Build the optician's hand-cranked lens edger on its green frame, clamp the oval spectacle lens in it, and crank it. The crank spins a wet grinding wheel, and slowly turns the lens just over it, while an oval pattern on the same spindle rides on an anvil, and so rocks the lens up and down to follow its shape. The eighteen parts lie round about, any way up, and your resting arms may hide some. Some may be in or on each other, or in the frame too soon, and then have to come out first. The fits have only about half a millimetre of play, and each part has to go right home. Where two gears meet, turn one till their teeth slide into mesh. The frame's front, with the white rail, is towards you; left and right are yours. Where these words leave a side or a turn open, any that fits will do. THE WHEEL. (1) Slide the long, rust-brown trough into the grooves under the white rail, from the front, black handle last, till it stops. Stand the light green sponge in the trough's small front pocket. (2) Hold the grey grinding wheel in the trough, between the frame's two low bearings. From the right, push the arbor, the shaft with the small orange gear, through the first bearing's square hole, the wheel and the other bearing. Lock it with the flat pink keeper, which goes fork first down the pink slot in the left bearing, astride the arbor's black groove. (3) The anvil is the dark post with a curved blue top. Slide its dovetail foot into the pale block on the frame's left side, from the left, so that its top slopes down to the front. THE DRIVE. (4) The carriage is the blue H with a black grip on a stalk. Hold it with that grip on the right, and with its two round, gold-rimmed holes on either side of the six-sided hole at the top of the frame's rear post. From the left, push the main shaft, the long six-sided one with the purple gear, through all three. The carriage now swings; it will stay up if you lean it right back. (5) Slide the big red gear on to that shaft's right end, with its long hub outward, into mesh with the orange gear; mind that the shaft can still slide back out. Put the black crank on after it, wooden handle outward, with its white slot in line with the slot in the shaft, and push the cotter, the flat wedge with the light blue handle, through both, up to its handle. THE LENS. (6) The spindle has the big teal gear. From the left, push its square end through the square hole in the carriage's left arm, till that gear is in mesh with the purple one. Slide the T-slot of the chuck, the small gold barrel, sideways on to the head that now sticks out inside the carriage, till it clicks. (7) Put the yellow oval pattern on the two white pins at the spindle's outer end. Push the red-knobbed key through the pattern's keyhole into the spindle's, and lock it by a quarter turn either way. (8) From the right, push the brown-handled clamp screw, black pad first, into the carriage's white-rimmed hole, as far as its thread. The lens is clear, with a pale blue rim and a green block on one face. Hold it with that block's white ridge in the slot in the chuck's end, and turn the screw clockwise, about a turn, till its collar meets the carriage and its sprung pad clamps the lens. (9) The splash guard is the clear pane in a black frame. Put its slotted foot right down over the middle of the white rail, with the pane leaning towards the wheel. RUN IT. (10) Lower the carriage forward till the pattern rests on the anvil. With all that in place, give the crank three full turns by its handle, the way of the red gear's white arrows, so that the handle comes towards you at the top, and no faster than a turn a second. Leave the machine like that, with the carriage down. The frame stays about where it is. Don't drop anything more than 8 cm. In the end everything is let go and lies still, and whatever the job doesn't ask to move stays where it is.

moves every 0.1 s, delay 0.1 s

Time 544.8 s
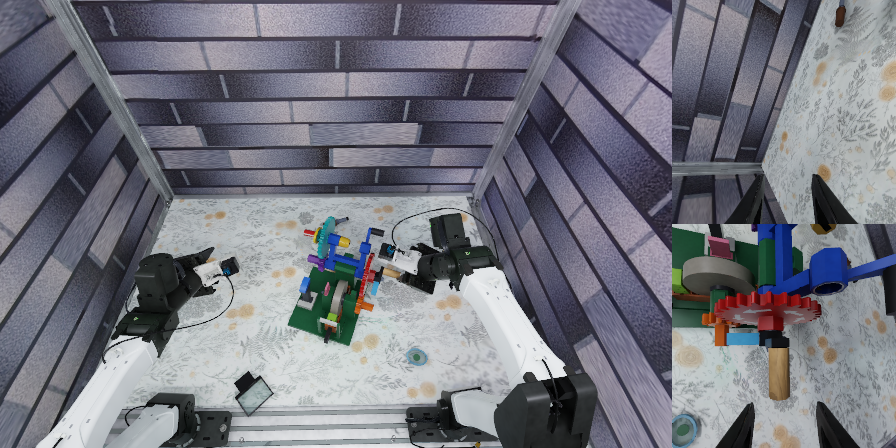C551 R543678358462582543535469589047 L428671367517541590536582456036

R498503499 L495492501498497498500
R499502499 L498494501
L499494502
L500492503
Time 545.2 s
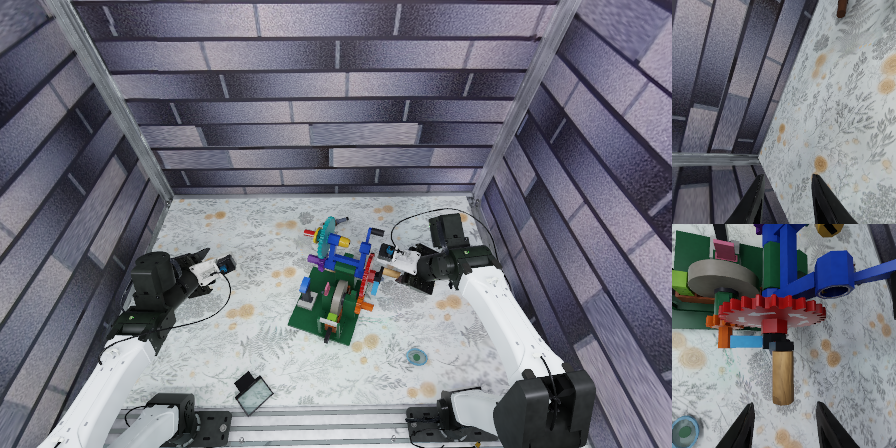C551 R542679358460582542534471589047 L427671367515543589537581455036

L500491503
L501492503
L501496502
L500500502
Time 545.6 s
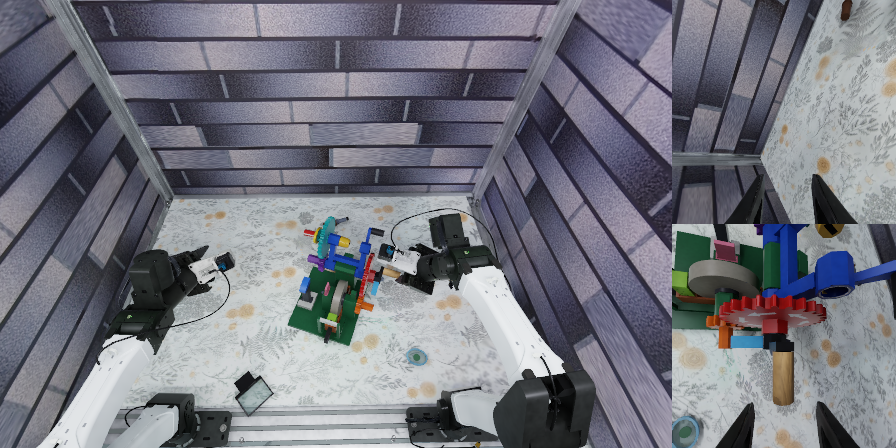C551 R542679358460582542534471589047 L427668367515541590538581456036

L500502501
hold
hold
hold
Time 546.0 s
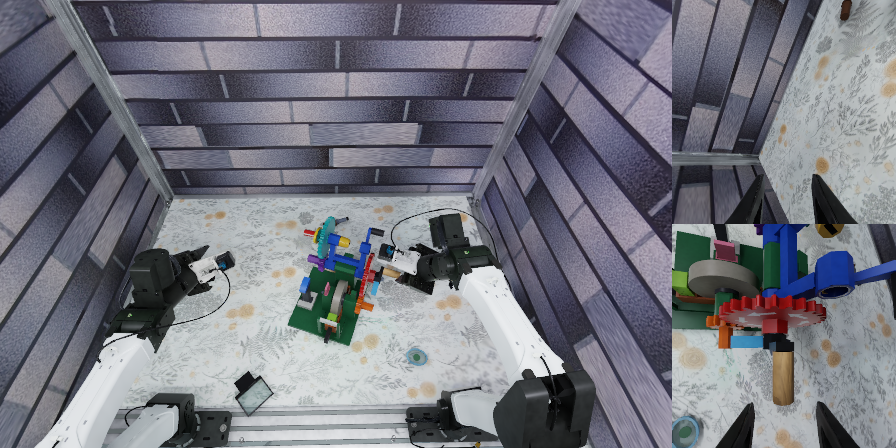C551 R542679358460582542534471589047 L427669368515542589539581455036

hold
R497504506504499502500
R494508511508499505500
R493507512508499505500
R493503512507499504500
R492497513507500502500
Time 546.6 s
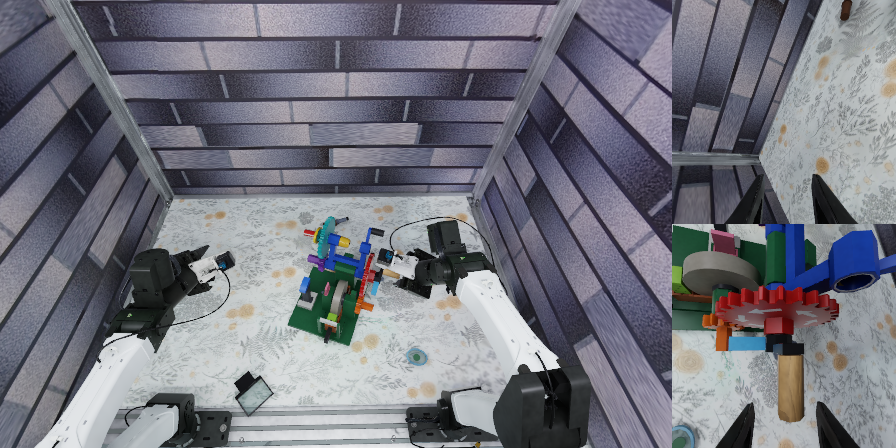C551 R541684359458580543534470589047 L427669368515542589539581455036

R492501510505500502500
R493504506
R493506504500500501500
R493505504
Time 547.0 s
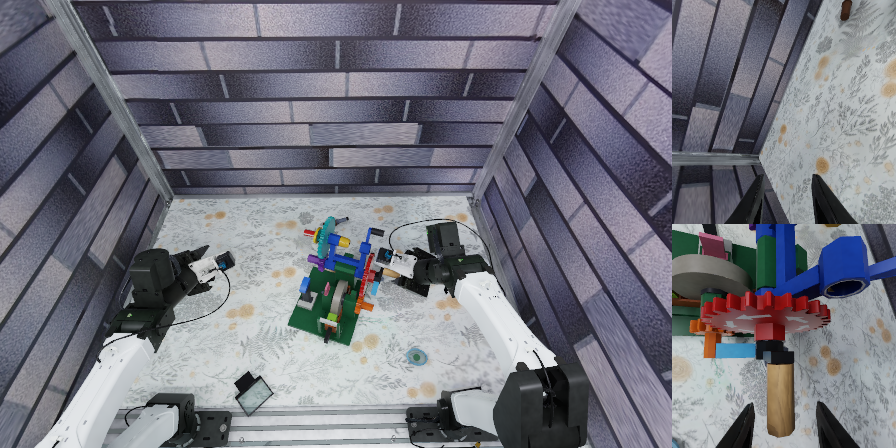C551 R541685361458579545534468588047 L427669368515542589539581455036

R493505504500500500500
R493505502
R494503502
R496501502
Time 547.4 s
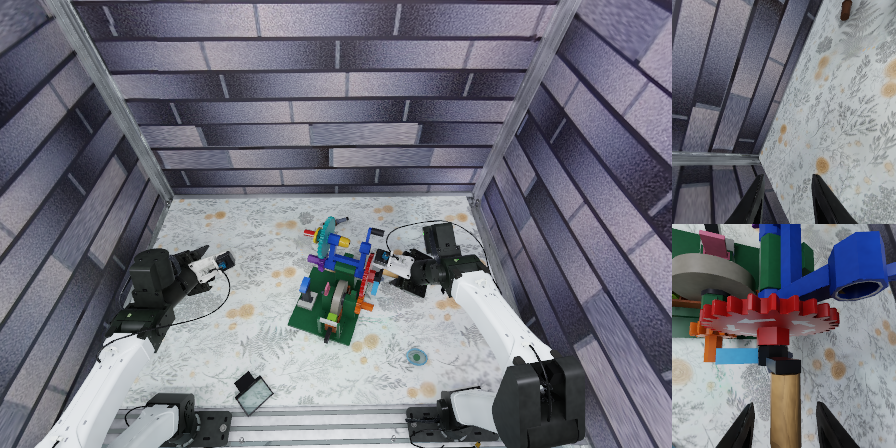C551 R539687361457579543534469589047 L427669368515542589539581455036

R497499503
R497499503
R497499503
R498499502
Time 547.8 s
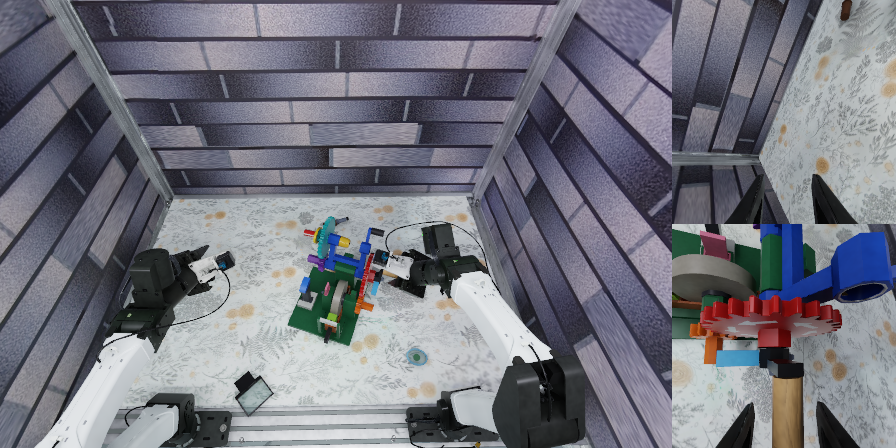C551 R539687361457579544534469589047 L427669368515542589539581455036

R499500502
hold
R500500501499500500460
R499500500499500500460
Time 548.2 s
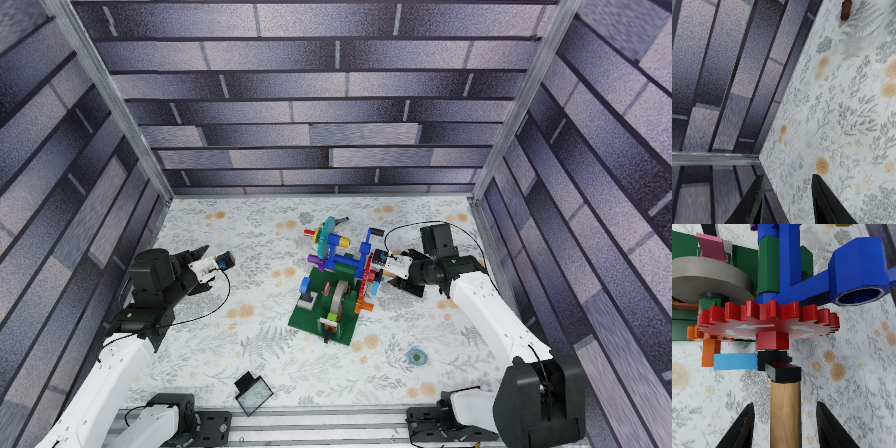C551 R539687361458579545534468588027 L427669368515542589539581455036

R499500500499500500474
R500499500499500500483
R500499500500499500483
R500499500500499500483
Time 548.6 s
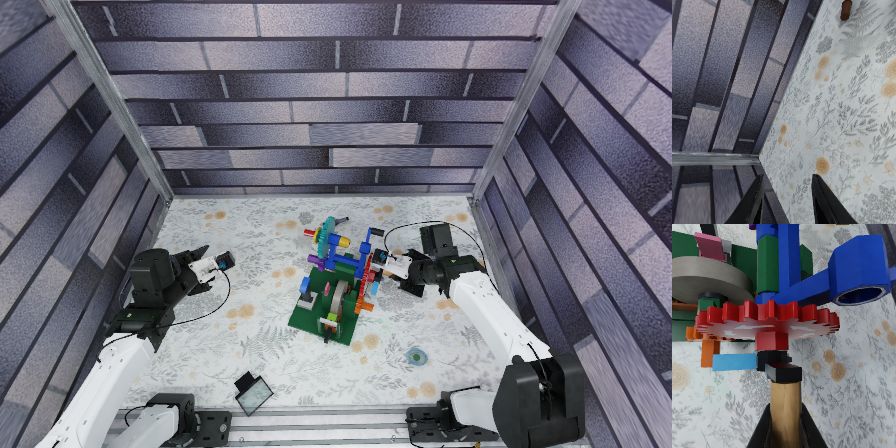C551 R539687362458579544535469588019 L427669368515542589539581455036

hold
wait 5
R498501494500501500490
R497503490
R495506485
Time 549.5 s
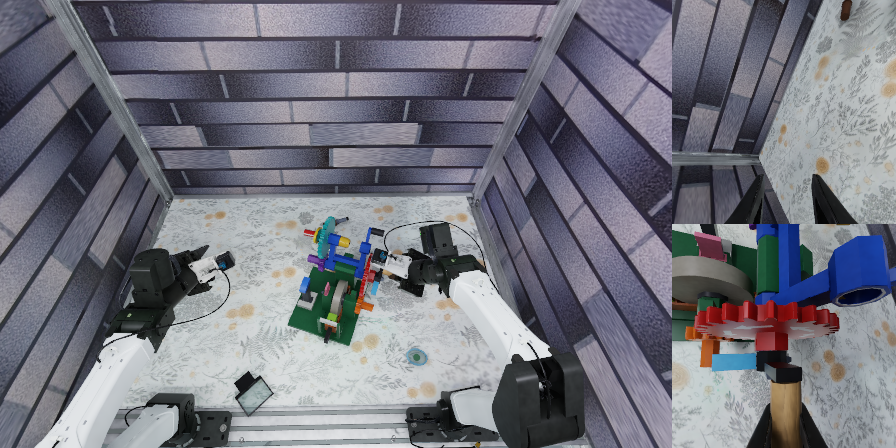C551 R539687362458579545534468588019 L427669368515542589539581455036

R493509481501502501490
R492512480
R492516481
R492519483499501501490
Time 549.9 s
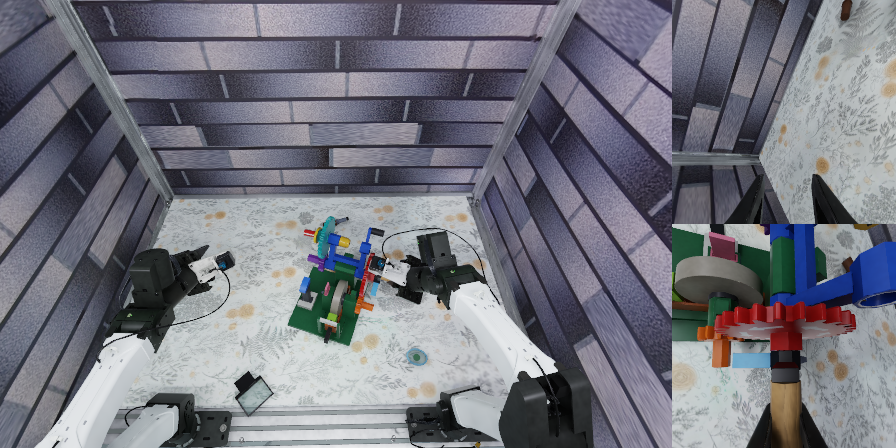C551 R537689356458578546534467588019 L427669368515542589539581456036

R493521488
R494522493501501501490
R495521498503501501490
R496518504505501501490
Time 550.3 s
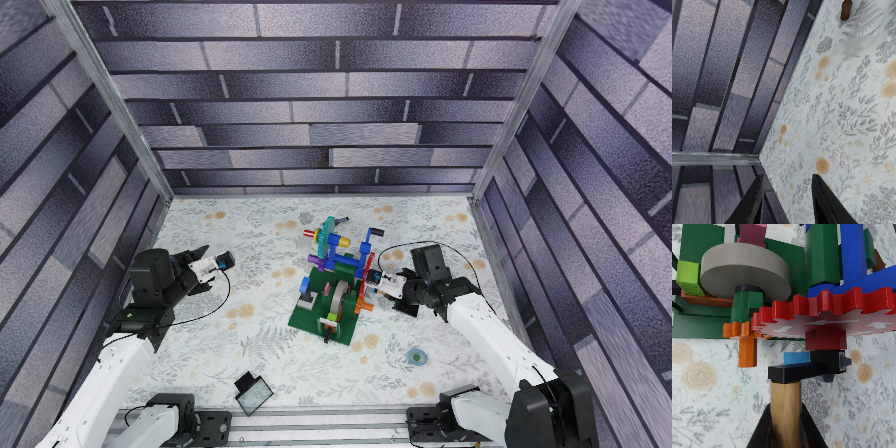C551 R535696351458580542534470589019 L427669368515542589539581456036

R497517507506501501490
R497511508505501502490
R498510509505501501490
R499509510505500501490
